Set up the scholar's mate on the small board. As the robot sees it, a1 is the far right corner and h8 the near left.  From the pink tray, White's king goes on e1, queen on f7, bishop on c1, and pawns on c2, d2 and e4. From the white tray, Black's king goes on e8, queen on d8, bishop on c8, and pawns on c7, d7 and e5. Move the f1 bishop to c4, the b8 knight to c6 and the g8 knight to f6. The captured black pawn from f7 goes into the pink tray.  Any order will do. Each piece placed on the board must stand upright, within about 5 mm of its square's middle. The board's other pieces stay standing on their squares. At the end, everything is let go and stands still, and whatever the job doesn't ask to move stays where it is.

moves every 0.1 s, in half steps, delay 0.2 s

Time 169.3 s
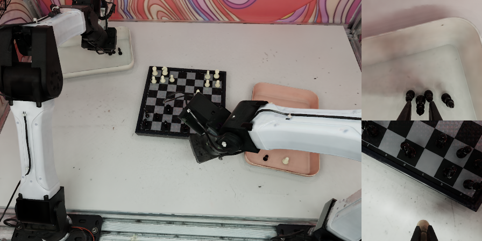C557 R516663339483592536594504535008 L441670434503587549600500494017

R476492572498488496500
R472492574498488496500
R468486576500488498500
R467484578502488500500
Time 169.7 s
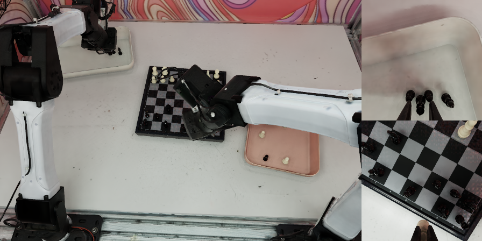C557 R512661351482592536593503537008 L441670434503587549600500494017

R470488576502490500500
R472490576500490500500
R472494576500490498500
R472496574498490498500
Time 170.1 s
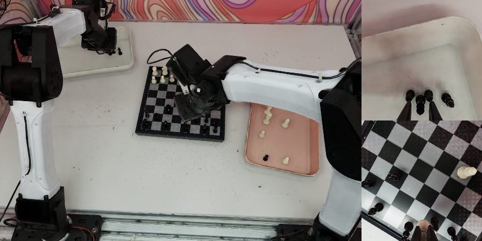C557 R507661364482592536591502540008 L441670433503587549600500494017

R482494549498492498500
R485498539496492498500
R487502533496492498500
R485502539498494498500
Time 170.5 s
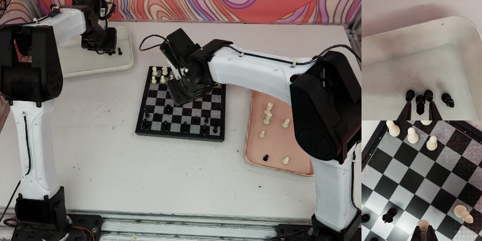C557 R503662376482592535590501543008 L441670433503587549600500494017

R489504533
R492504521496496498500
R495504516
R495504514
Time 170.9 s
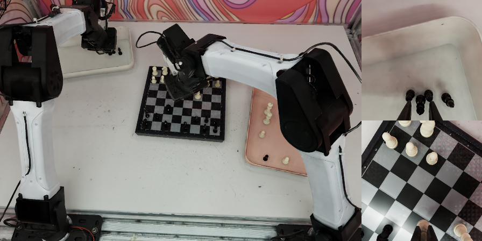C557 R502664381483593534589500545008 L441670433503587549600500494017

R495504514496498500500
R495504516
R493502515496498500500
R497500510
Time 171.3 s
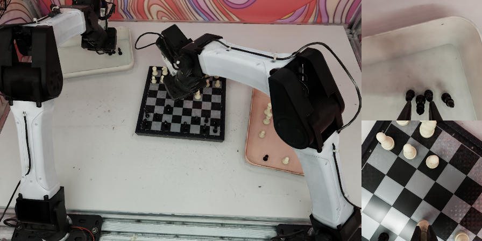C557 R501666382484593532589499546008 L441670433503587549600500494017

R497496508
R498492504
R498490506
R498490506
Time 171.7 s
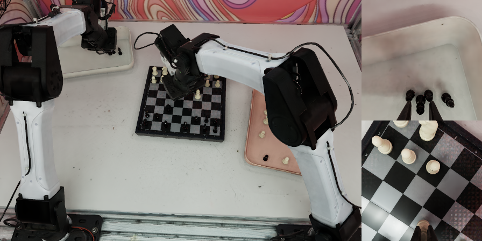C557 R501668384485594531589499546008 L441670433503587549600500494017

R498490506
R498492504
R500496502
hold
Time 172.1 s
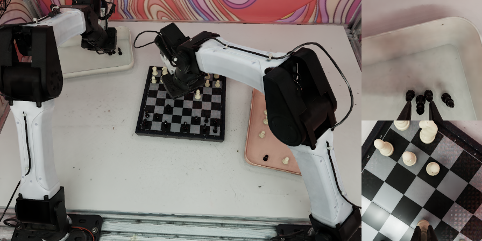C557 R500667384484594531589500546008 L441670434503587549600500494017

hold
hold
hold
hold
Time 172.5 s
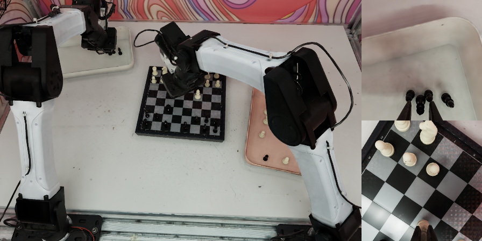C557 R500667384484594530589500546008 L441670434503587549600500494017

hold
R502504502
R504508502500500498500
R502512500
R500514498500500496500
R498510498
R498508498
R498504498
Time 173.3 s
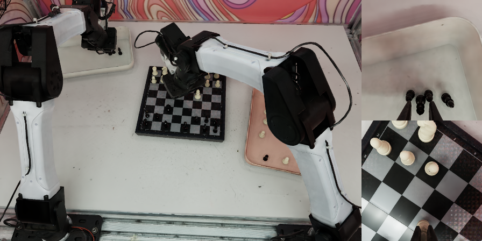C557 R501668384485594530589500546008 L441670434503587549600500494017

hold
hold
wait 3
R502502502502500498513
R500502502502500498513
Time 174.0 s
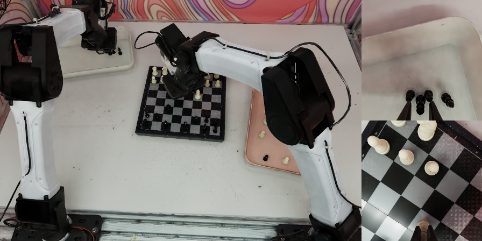C557 R501669384485594530589499546008 L441670434503587549600500494017

R500502500502500500509
hold
R500488498
R498470500504500504500
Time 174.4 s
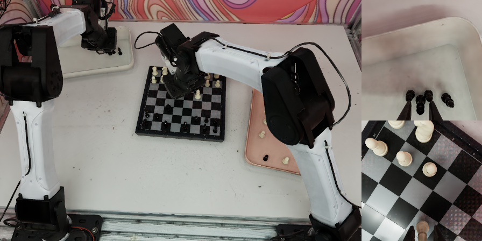C557 R501669384486594530589499546019 L441670434503587549600500494017

R500446500505498506500
R502426502507496507500
R507402491509492509500
R512380481509490511500
R519380459507486509500
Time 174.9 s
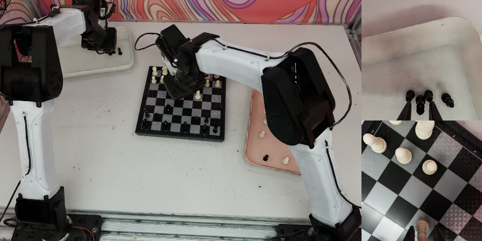C557 R502668384486594530588498547019 L441670434503587549600500494017

R527400438501484506500
R539440419496484502500
R545466413494484500500
R543476411494484500506
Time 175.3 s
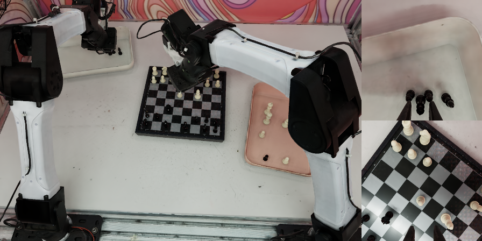C557 R504655381482592534586498550019 L441670434503587549600500494017

R537474415496484502506
R531470418498484504500
R527472422498482506500
R515474445500486506500
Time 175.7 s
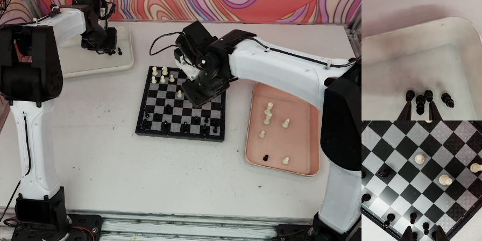C557 R513655368484595529583497555025 L441670434503587549600500494017

R505494462496488504500
R498512472494488501500
R500524472490488499500
R498522476490490499500
